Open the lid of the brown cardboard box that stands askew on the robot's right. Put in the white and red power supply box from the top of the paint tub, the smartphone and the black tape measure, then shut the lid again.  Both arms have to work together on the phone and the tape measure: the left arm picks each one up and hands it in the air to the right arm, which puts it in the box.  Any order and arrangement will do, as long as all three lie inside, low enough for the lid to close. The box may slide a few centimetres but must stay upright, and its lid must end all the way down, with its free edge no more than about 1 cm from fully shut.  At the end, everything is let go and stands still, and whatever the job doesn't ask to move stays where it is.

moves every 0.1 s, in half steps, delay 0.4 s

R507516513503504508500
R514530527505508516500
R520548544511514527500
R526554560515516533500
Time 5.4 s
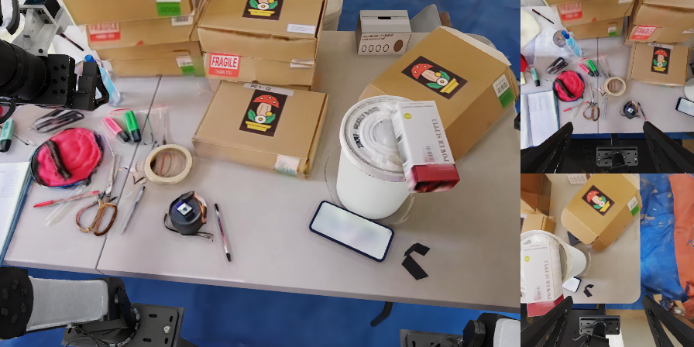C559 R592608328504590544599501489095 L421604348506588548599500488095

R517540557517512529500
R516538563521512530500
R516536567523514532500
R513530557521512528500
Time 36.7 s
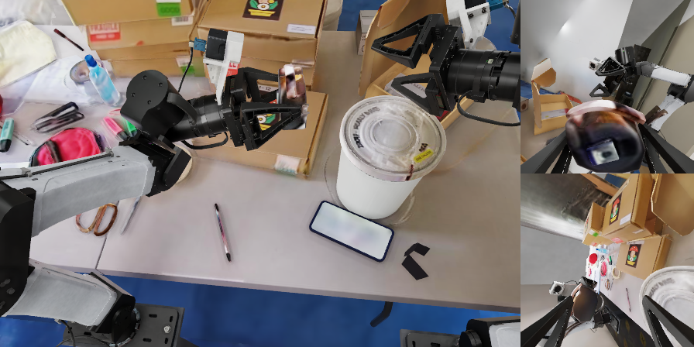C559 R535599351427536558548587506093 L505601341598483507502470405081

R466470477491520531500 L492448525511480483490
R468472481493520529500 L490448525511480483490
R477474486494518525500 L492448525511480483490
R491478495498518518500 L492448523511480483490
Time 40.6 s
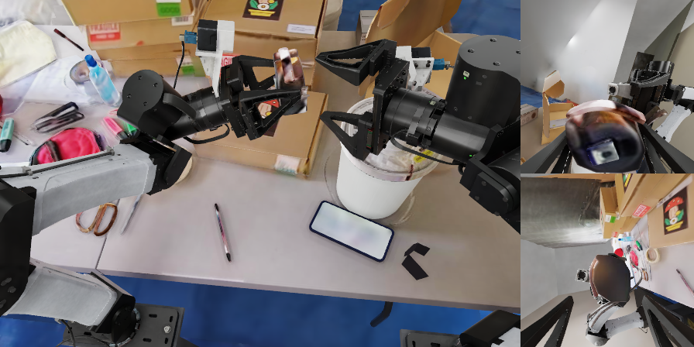C559 R512593336423519560512598485093 L504595344596476514508473404081

R512490501504508502500 L498488498
R512490501504508502500 L498488498
R512490501504508502500 L498488498
R512490501504508502500 L498488498
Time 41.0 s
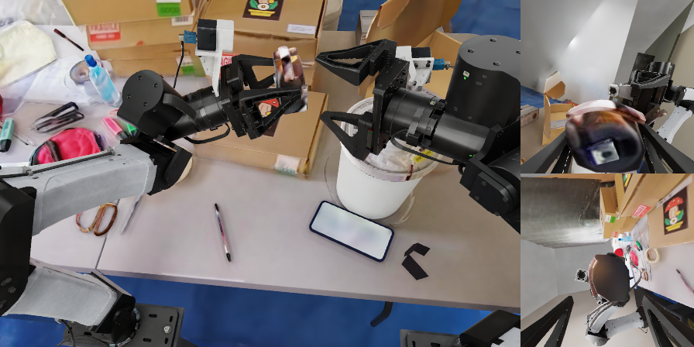C559 R512593336423518561511598485093 L505595344596475515508473404081

R510492501504506502500 L498488498
R508494501502506502500 L498490498
R508496501 L498492498
R508496501 L498492498
R506496501 L498494498
R506496499 L498494498
R506496499 L498494498
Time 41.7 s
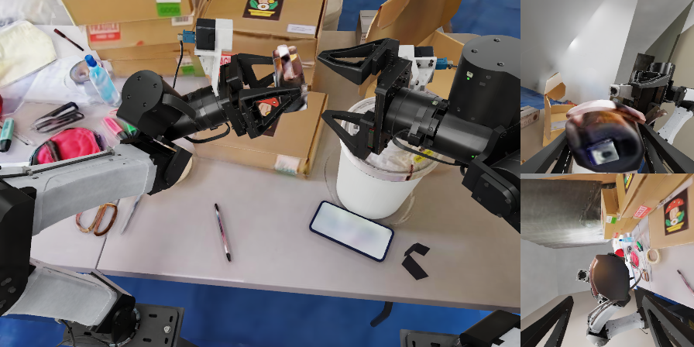C559 R512592336423518561511598485093 L504595344595475515509474404081

R506496499 L498494498
R506496499 L498494498
R506496499 L498494498
R506496499 L498494498
R504496502 L498494498
L500496498
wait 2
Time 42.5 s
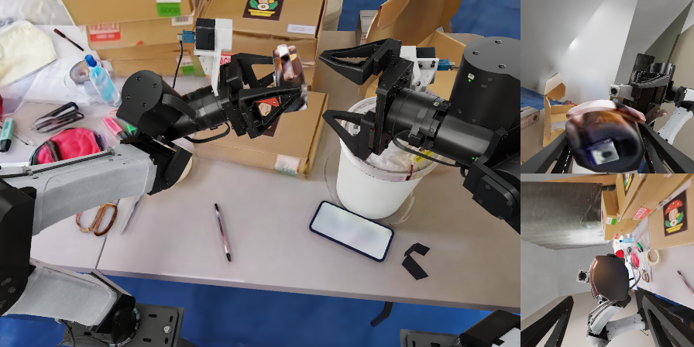C559 R513592336424517563510598485093 L504595344595474515509474404081

hold
R491502511502500500500
R484506520
R474508528504500500500
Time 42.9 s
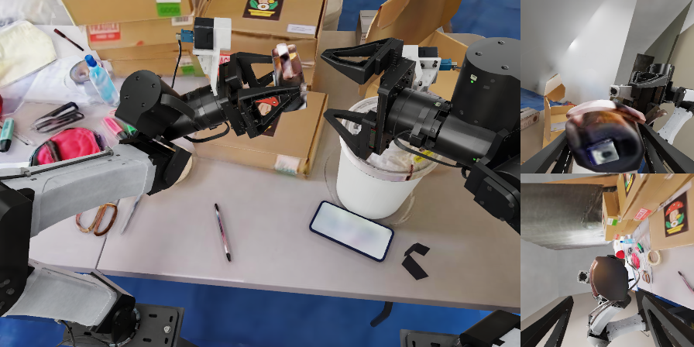C559 R513592336424517563510598486093 L504594344595474515508475404081

R471512533
R465508535
R463500535
R470492527506500501500
R474482526508500501500
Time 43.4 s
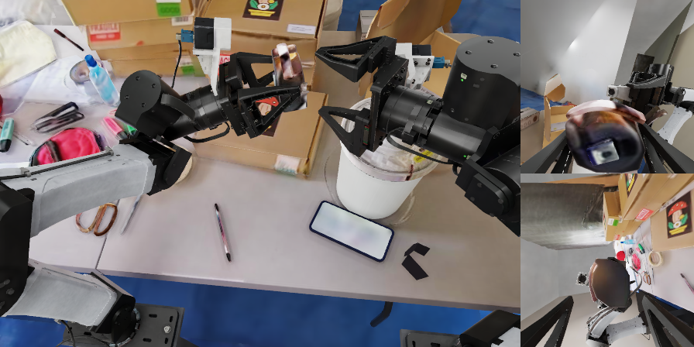C559 R511593338424516563510599487093 L504594344595474515509475404081

R480476524508500503500
R478478524506500503500
R478484520
R481486516
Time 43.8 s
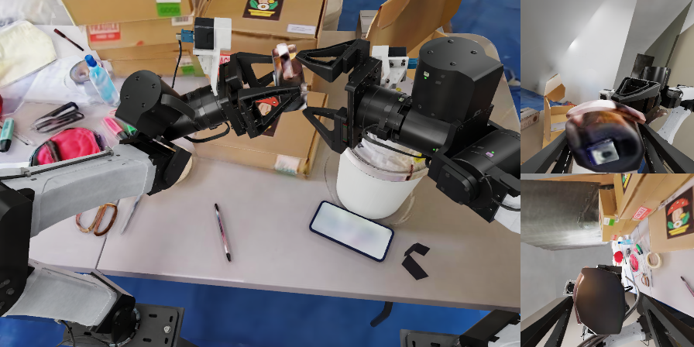C559 R506597343424518563511598485093 L504594344595474515508475404081

R483484516
R484486518
R484486518
R485486515
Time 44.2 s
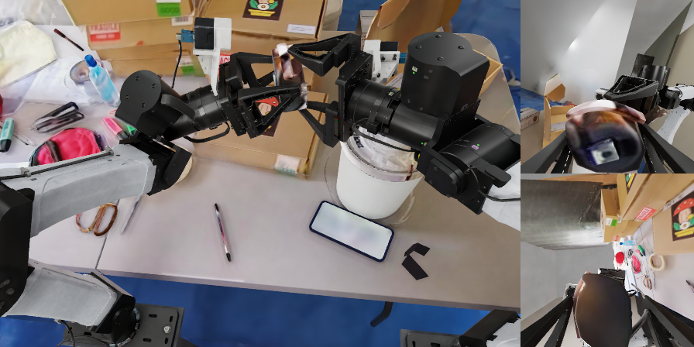C559 R503596345424517563511599487093 L504594344595474515509475404081

R487486513
R489484511
R491486509
R491486507504500500493
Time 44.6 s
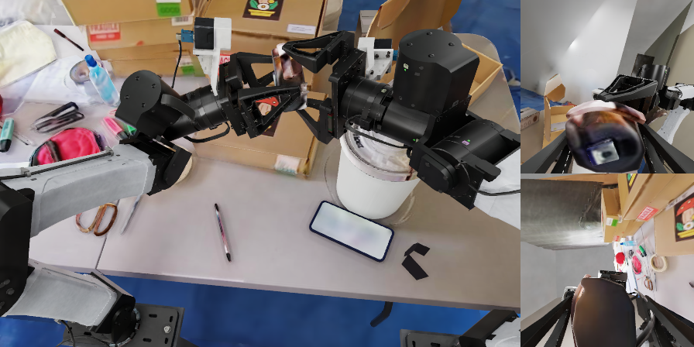C559 R501597347424517563511599487093 L504594344595474515509475404081

R493486507502500500493
R493486507502500500486
R493490507502500500486
R495494507502500500486
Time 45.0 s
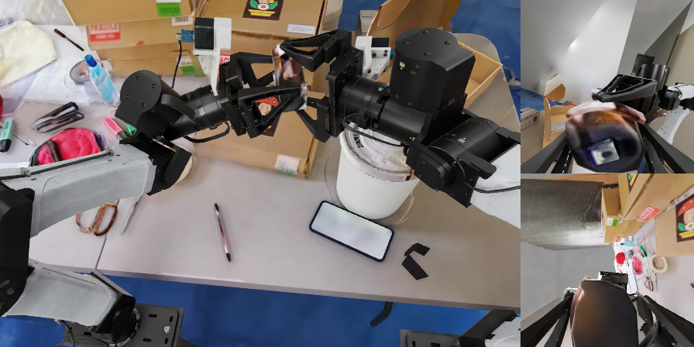C559 R501596347424516563511599487092 L504594344595474515509475404081

R495500507500500498486
R495498507500498500486
R495498507500498500486
R495498507500498500493
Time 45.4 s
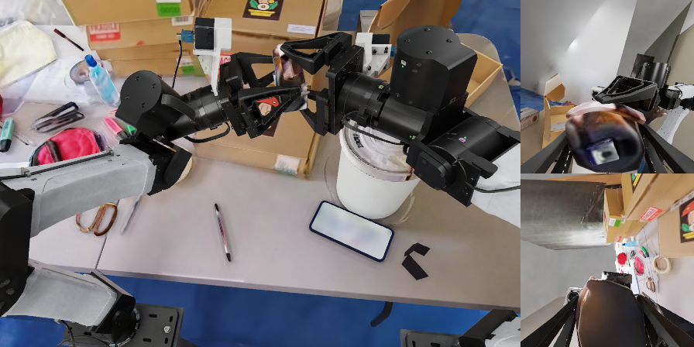C559 R501595347424515564510599489075 L504594344595474515508474404081

R495498507500500500493
R495498507500500500493
R495498507
R495498507
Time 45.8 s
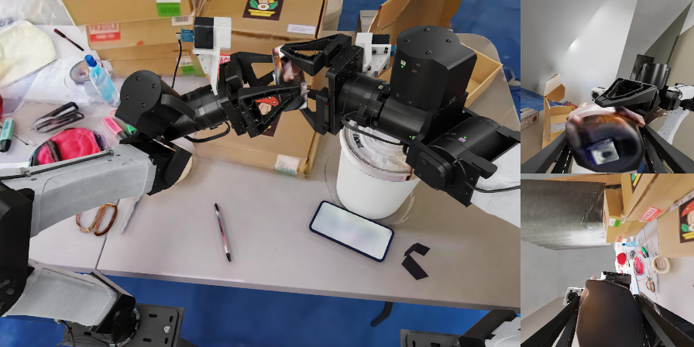C559 R501595347424515564510599489072 L504593344595474515508474404081

R495498507
R495498507
R495498507
R495498507
R497498506
R496498504
L502502498
L502502496
L504502496
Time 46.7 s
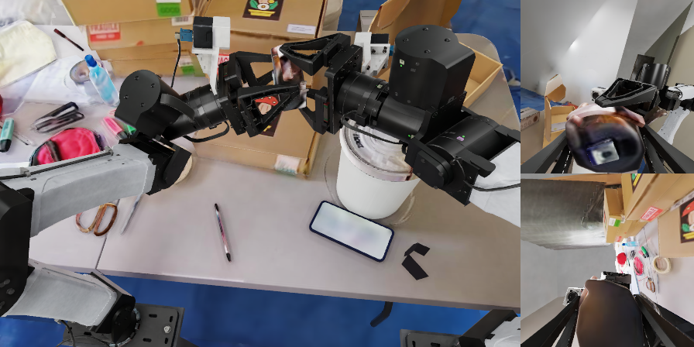C559 R500595348424515563510599489072 L504593344595474516509474404081

L504502496
L504502496500502502514
L504502496500502502514
L504502496500502502511
R503484494 L502504498
R503484494 L502502498
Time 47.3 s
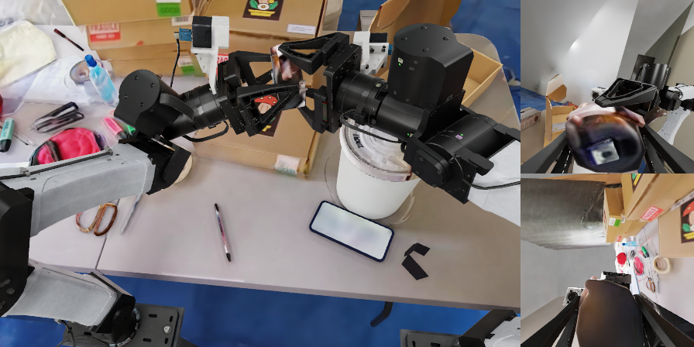C559 R500595348424515563510599489072 L504593344595474516509474404082

R503484494
R524474476 L475512492
R546464458 L449520489
R545466460 L451520486
R563470462504502498490 L455542486497506510500
R574486471503504492490 L468564483496514518500
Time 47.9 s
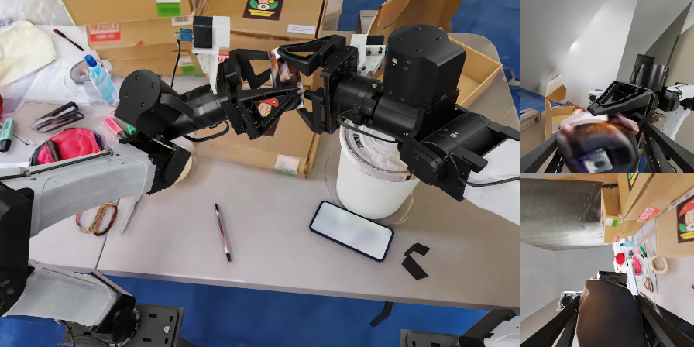C559 R500597349424517563511599487072 L504593344595473516509475404093

R586500474501506484490 L468588481492516527500
R589508488502508478490 L478592484495516531500
R585514502502510474490 L496592480497518532500
R580520517501510470490 L508592481497518534500
